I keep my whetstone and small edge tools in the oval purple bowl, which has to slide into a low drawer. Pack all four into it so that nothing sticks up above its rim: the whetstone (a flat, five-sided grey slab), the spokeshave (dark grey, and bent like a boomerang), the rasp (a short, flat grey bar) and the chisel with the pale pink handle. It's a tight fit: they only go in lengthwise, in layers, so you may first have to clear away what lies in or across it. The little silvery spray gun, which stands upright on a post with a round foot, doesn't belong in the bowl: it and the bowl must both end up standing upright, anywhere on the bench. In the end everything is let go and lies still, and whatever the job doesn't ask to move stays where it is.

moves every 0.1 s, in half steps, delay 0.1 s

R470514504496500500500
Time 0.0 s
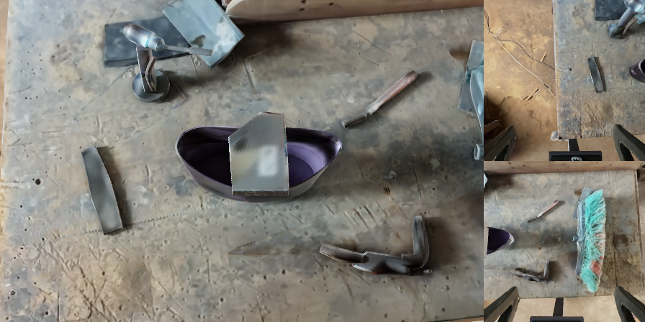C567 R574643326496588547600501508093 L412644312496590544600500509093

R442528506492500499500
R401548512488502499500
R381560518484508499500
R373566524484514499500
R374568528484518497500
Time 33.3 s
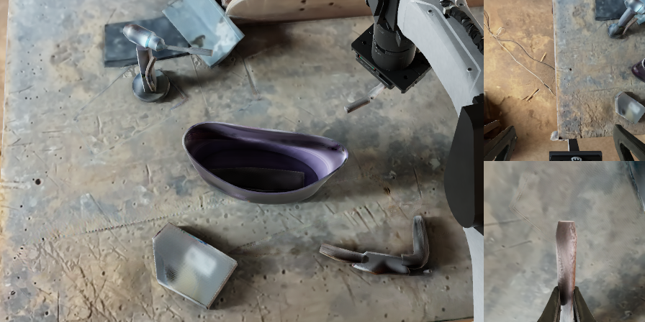C567 R549702371513598512567500426014 L412644312496590544600500509093

R438394438489418489490
R425422429489404487490
R424440433493396488490
R428446442499394490490
R429448452505394492490
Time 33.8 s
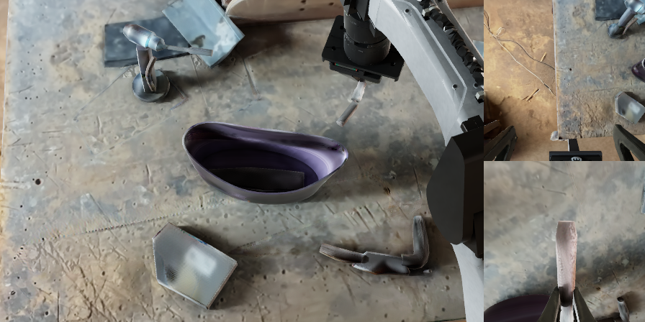C567 R536691362513599509595490469014 L412644312496590544600500509093

R425450461510394493490
R420450467516392495490
R418450471518392495490
R418450471520392497490
R418450473520392499490
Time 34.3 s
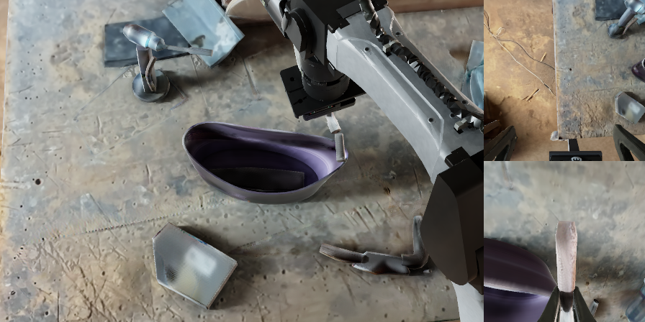C567 R522691350511599513593485535014 L412644312496590544600500509093

R418452473520392499490
R414452473522392501490
R412456472522392503490
R410458470522392505490
R424470479521412509490
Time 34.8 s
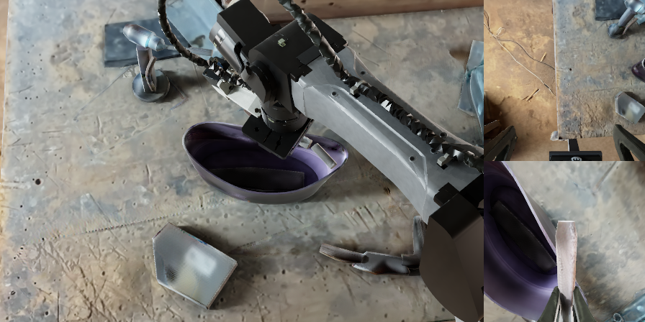C567 R508691342504598521550480584014 L412644312496590544600500509093

R437480488519432513490
R456476499515458515490
R466466506513476515490
R469452510513486517490
R472452506511492517490
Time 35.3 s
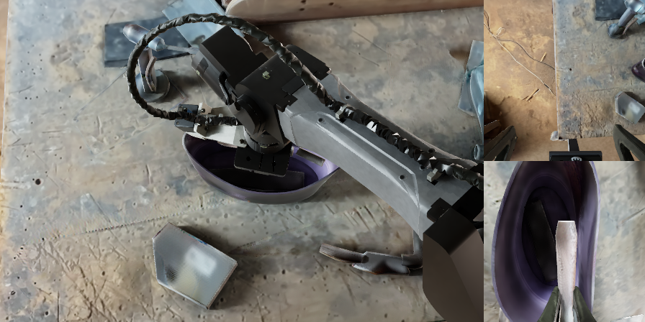C567 R502695339498597523520477595014 L412644312496590544600500509093

R476452504509494515490
R476454502509496515490
R480458501509498513490
R482466503507498512490
R490480505505500508490
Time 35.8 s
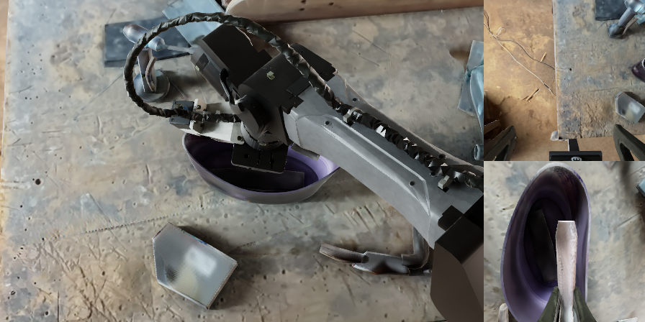C567 R500690339493596526518475595014 L412644312496590544600500509093

R496494504
R498500504
hold
hold
hold
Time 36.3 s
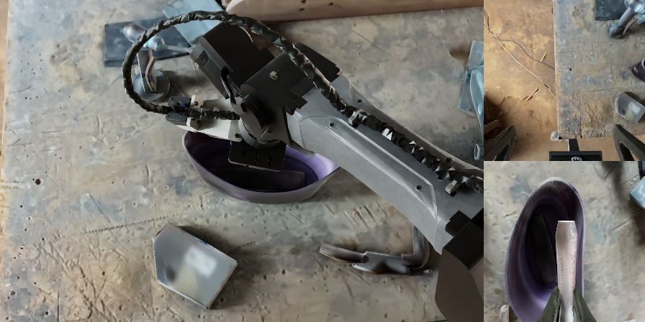C567 R499689340490596528518474595014 L412644312496590544600500509093

R498516504500502496490
R496534506497504492490
R496560506497504492490
R496582506497504492490
R502592502495504492490
R506594498495504490490
R506582500495504492490
R504572500498502494490
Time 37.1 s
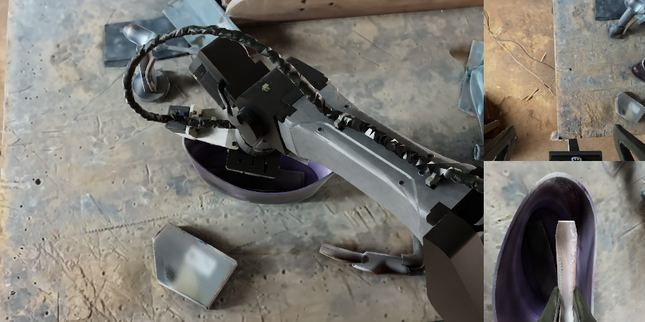C567 R497697340490596528519474595014 L412644312496590544600500509093

R506566498498502494490
R508562497495502492490
R508560495495502492490
R510556495495502490490
R511556491495502490490
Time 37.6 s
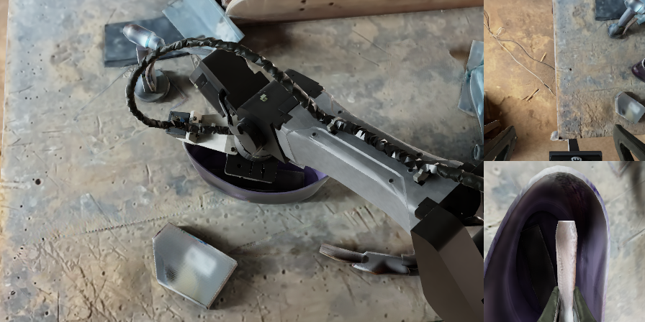C567 R497702341489595529519473594014 L412644312496590544600500509093

R513558491493502490490
R513560491493502490490
R513554491493502488490
R513550491493502490490
R513544489493502490490
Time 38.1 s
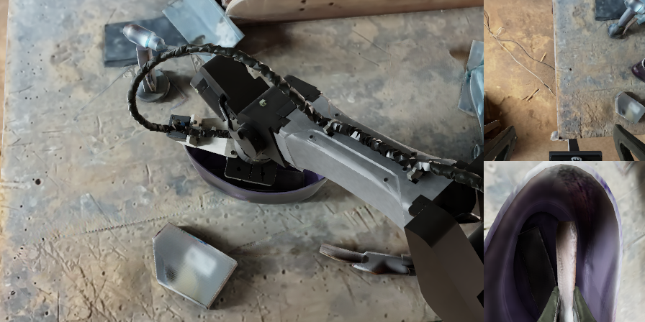C567 R496704342489595529519473594014 L412644312496590544600500509093

R513542489493502490490
R515542489493502488490
R515542489493502488490
R513538489493502490490
R509526491495502492490
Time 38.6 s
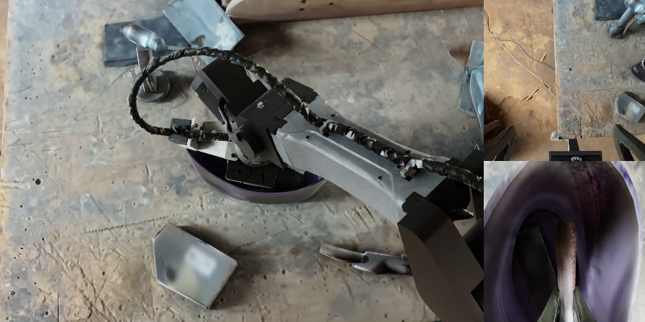C567 R497708341491596528519474595014 L412644312496590544600500509093

R504508496
hold
hold
hold
hold
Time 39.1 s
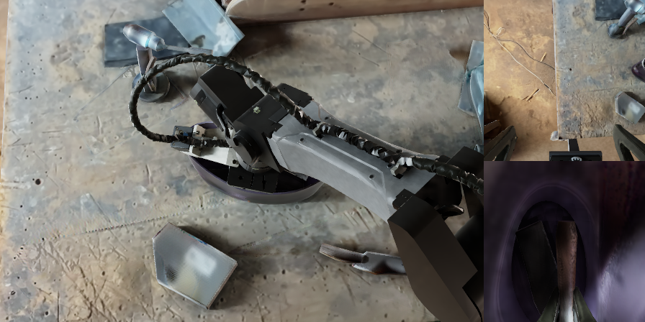C567 R498710340493596527519475595014 L412644312496590544600500509093

R502498500500500500514
R502498500500500500508
R500496500500500500506
hold
hold
hold
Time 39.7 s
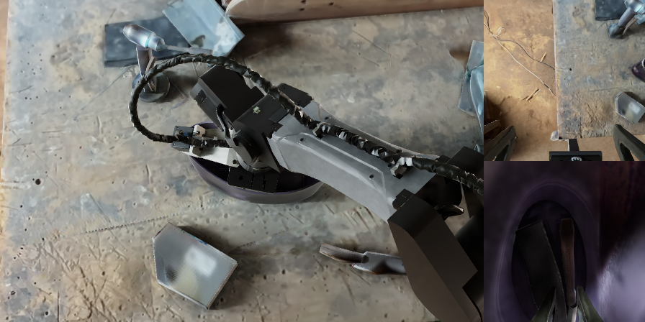C567 R498710340494596527519475595021 L412644312496590544600500509093

hold
R500472502
R500448502
R498408502
R500380502
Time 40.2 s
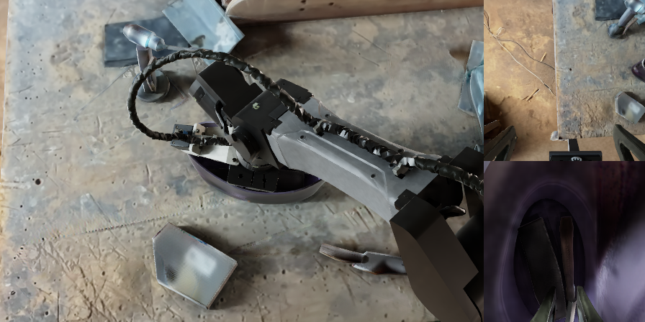C567 R498707340495596526519475595021 L412644312496590544600500509093

R504360496
R511354491
R544372473494520498500
R575394455488538497500
R618440434480564495509
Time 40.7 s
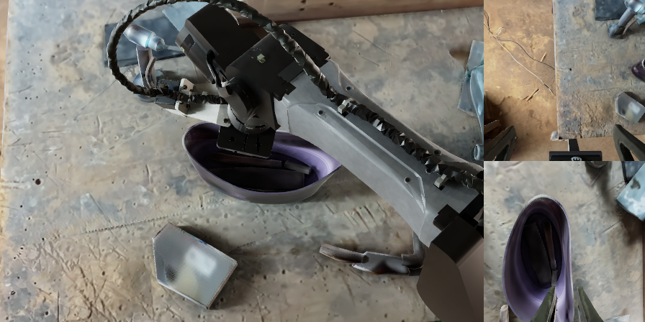C567 R497683342492595529523474594021 L412644312496590544600500509093

R646470429476584498509
R662496428476600500512
R664510427474606504507
R652514428478608507510
R644512429481608511507
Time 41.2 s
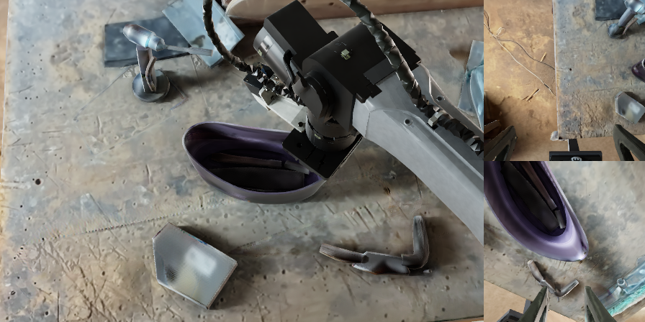C567 R525678329506599516568484572037 L412644312496590544600500509093

R638514427483606515510
R634520425483604519507
R612558435485590519507
R587592446489574519500
R542604469495544514500
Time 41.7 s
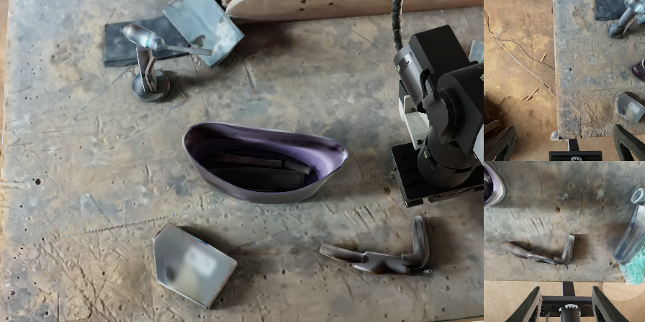C567 R554684315506600501599494515051 L412644312496590544600500509093

R510596495501522512500
R491554519509510509500
R489526523510504507500
R491512515506502506500
R494510504
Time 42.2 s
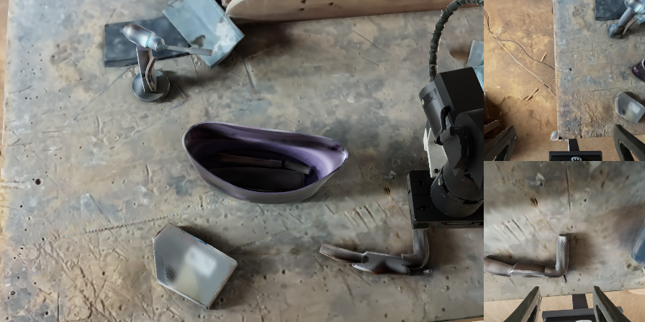C567 R558697313502600500600498501051 L412644312496590544600500509093

R498510498
R498510494
R498510494
R498506494
R500504498
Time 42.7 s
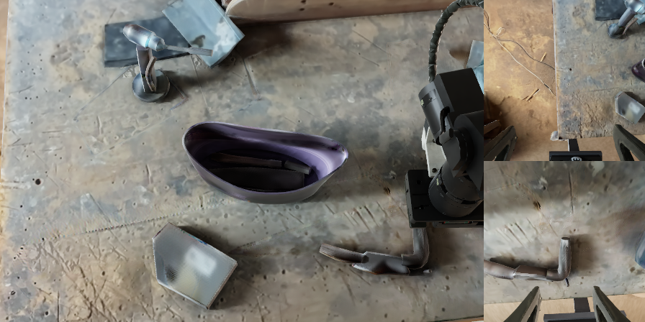C567 R557698313501600501600499501051 L412644312496590544600500509093

hold
hold
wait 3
R502526498
R502548496
R502546498
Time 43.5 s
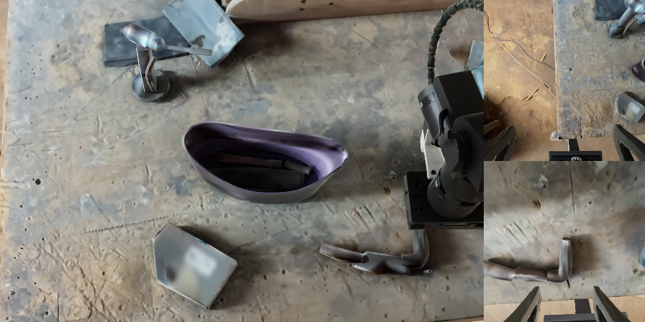C567 R557700312500600500600500501052 L412644312496590544600500509093

R498542506
R497534516
R497536514504500500500
R499532512
R499526512
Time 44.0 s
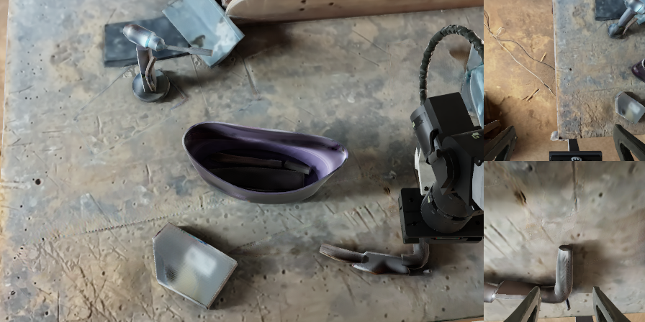C567 R557710311501600497600499501052 L412644312496590544600500509093

R499520510
R499516508
R499516508
R498516506
R500516504
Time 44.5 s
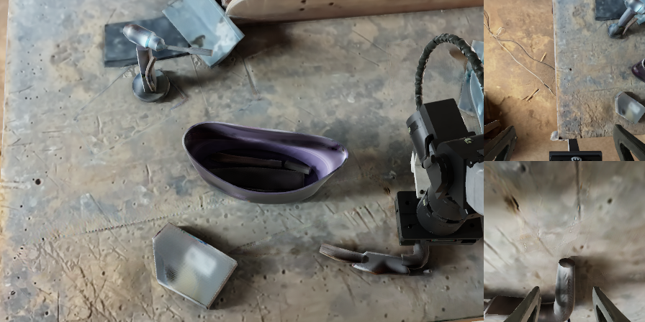C567 R557714312501600498600499501052 L412644312496590544600500509093

R500510504
R500506504
R500502506
R500500504
hold
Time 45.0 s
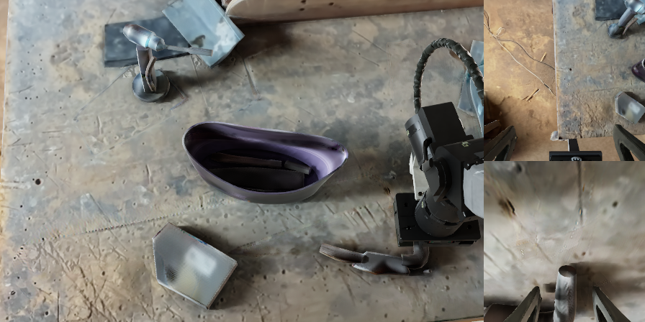C567 R557716312501600499600499501052 L412644312496590544600500509093

hold
R500500502500500500460
R500500502500500500460
R500500502500500500467
R502500496498500498482
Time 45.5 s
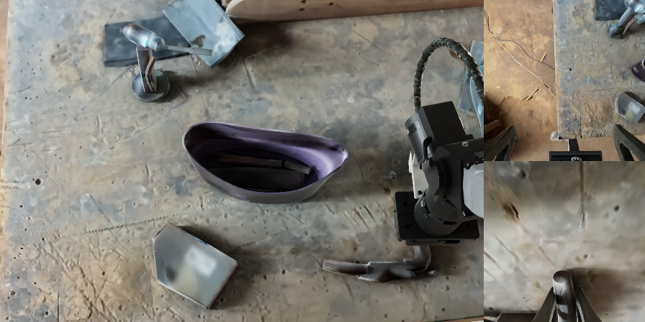C567 R557716313500600500600500501019 L412644312496590544600500509093

R502500496500498498482
R502500498500500498482
R504468498
R504438496
R500390498
R495346508
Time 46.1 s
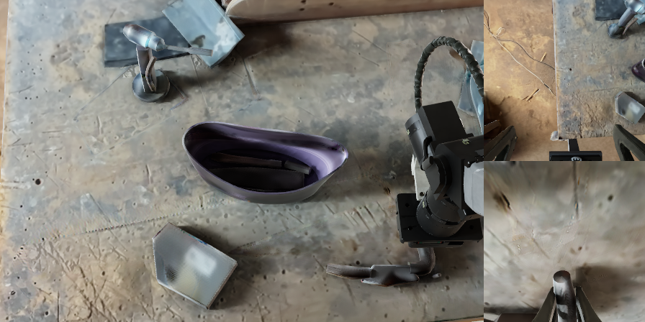C567 R558713311502600496600498501019 L412644312496590544600500509093

R469334520506506504490
R449344517502514504490
R411394522494524502490
R386438527490534503490
R370474540490544503490
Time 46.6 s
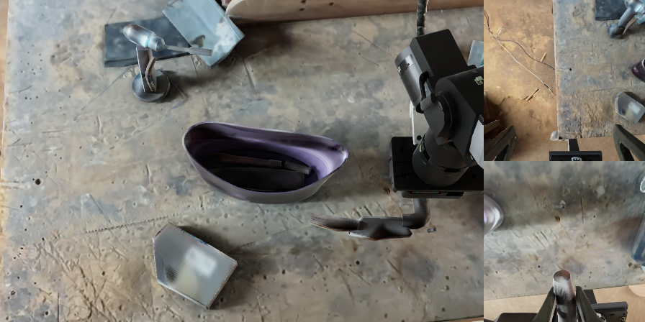C567 R548687320501600503600499496019 L412644312496590544600500509093

R367484551494550504490
R365482559500554506490
R364480563503554508490
R393494545503544508490
R422508527500536506490
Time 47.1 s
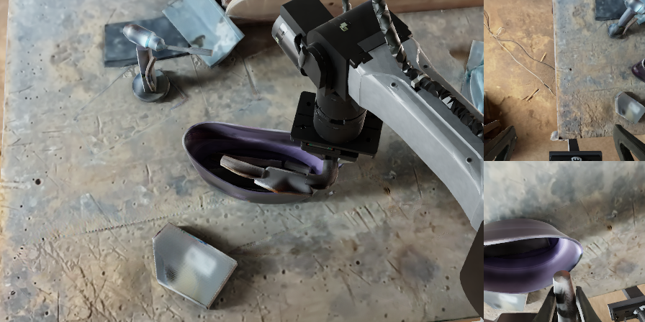C567 R521688333503600499596497473019 L412644312496590544600500509093

R462504504500524506490
R480490503502516506490
R484478505505508508490
R484476505505504510490
R484476505505502510490
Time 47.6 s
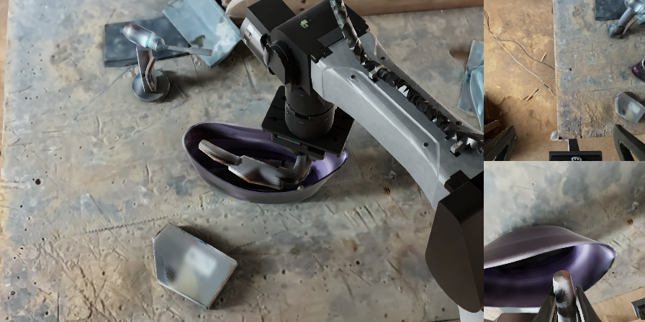C567 R516691334504600496592495461019 L412644312496590544600500509093

R484476505505502510490
R486478505505500508490
R490484501504500506490
R494488498
R496492496
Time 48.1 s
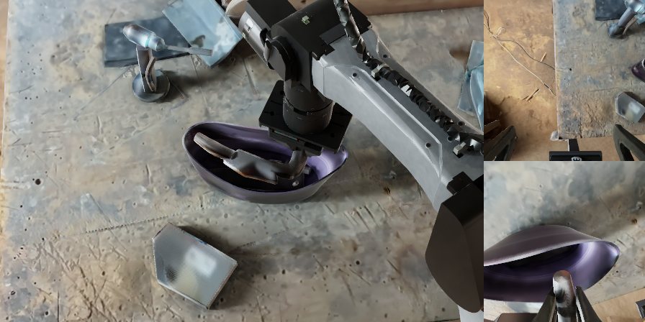C567 R515690335502600498592498460019 L412644312496590544600500509093

R498492498
R500492500
R500492500
R500492500
R500494500
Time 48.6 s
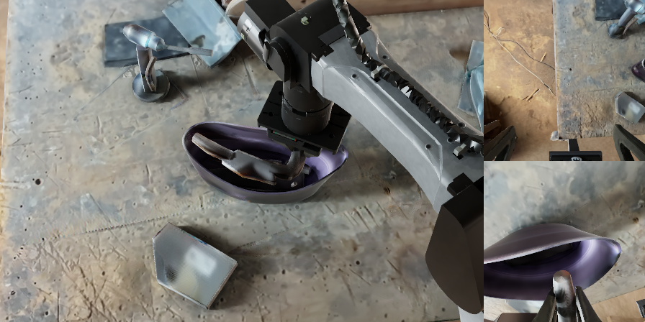C567 R514689335501600498592498460019 L412644312496590544600500509093

hold
hold
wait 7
R502506502500508500490
R502506504500516500490
R502524506500522500490
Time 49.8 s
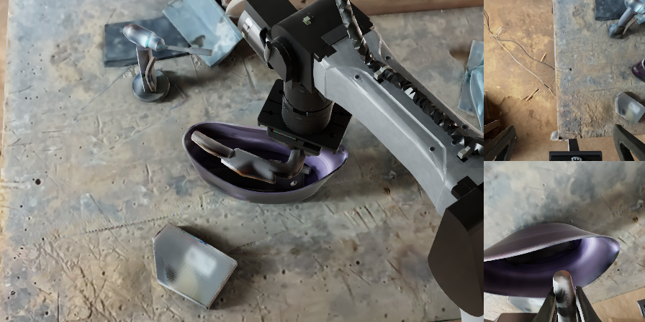C567 R514688335500600499591499459019 L412644312496590544600500509093

R505540508500524500490
R504562506500518500490
R503568508500512500490
R499560512502508502490
R497550516504504502490
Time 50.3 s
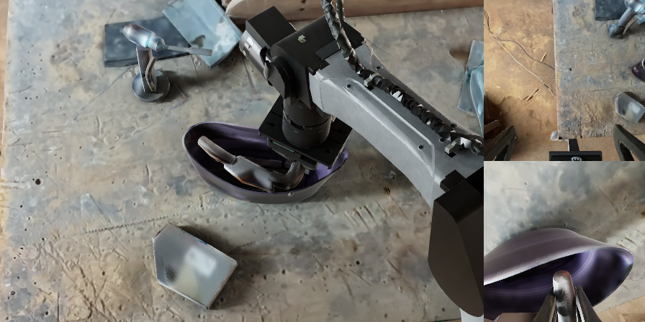C567 R515697333501600497587497451019 L412644312496590544600500509093

R499554516
R499562514
R499570514
R499574516
R499580516
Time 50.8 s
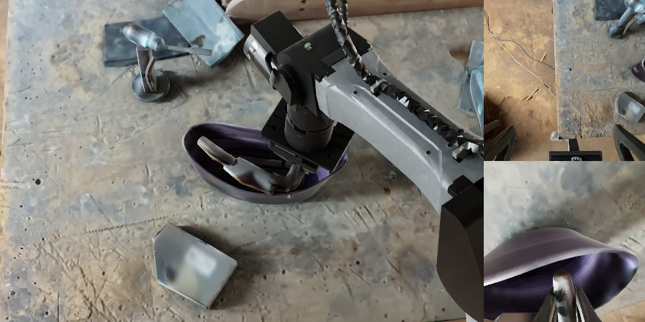C567 R515697333498600499587501450019 L412644312496590544600500509093

R499580516498504494490
R499584516498504494490
R499590516497502492490
R499592516497502492490
R499588516499502492490
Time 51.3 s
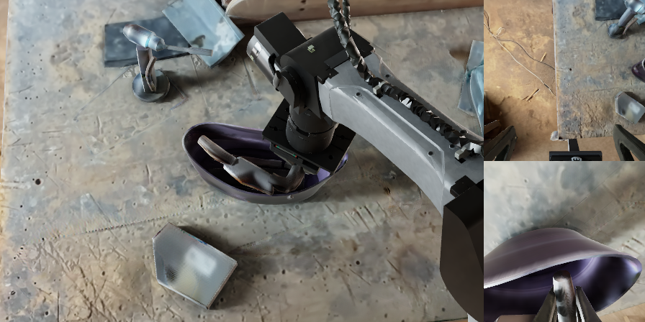C567 R515698333497600499587502450019 L412644312496590544600500509093

R499586518499502492490
R501582518497502490490
R503568510495502490490
R504538504498500494490
R504516500
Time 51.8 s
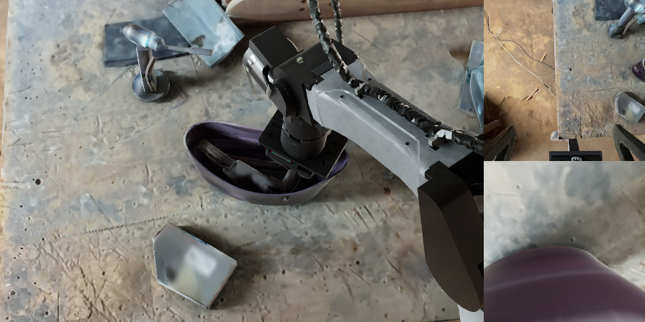C567 R514708335499600499586500449019 L412644312496590544600500509093

R502508500
R500504500
R502504498
R502504498
R502504498
R502504498
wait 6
R500502500498500498514
R500502500498500498508
R500502500498500500507
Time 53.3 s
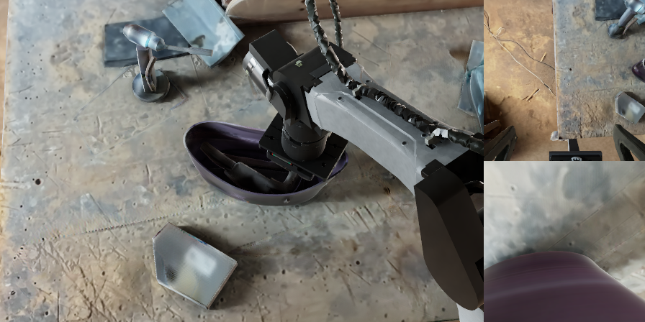C567 R514709335500600499586500449024 L412644312496590544600500509093

hold
R502496500
R502496500
R502496498
R502470498
R502446500
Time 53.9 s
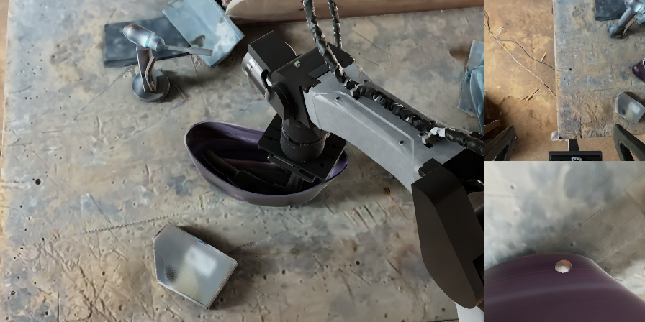C567 R514709335500600499586499449027 L412644312496590544600500509093

R502406500
R504380498
R505364490500498498500
R509356481
R493380452504468494511
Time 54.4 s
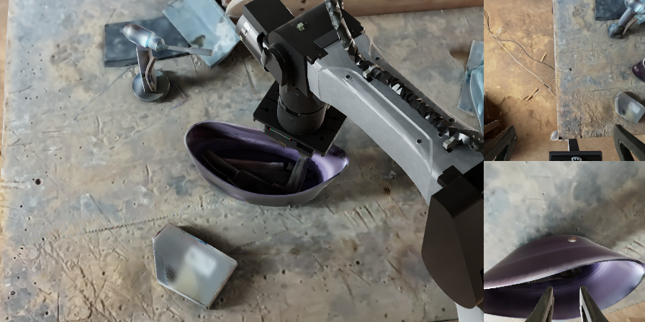C567 R512691338498600501586502449027 L412644312496590544600500509093

R477410425507440490511
R462460400511414485518
R452476403519400489512
R452486415528396496518
R444488433532396504512
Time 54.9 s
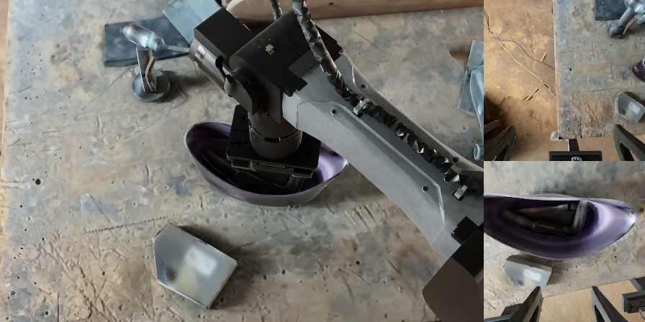C567 R505680324502600502599499483049 L412644312496590544600500509093

R436490444535394512518
R426490447535394516512
R424494445535392522518
R418496443534392526513
R420524447530398528516
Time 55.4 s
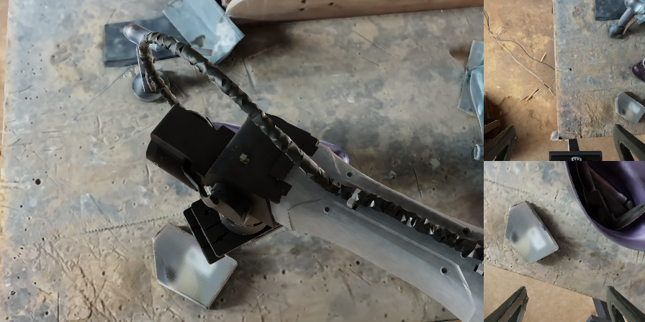C567 R494683305492599513584499554080 L412644312496590544600500509093

R419548449526404530510
R436566470518434527505
R447564491514460525500
R455526511512480525500
R459502515512490523500
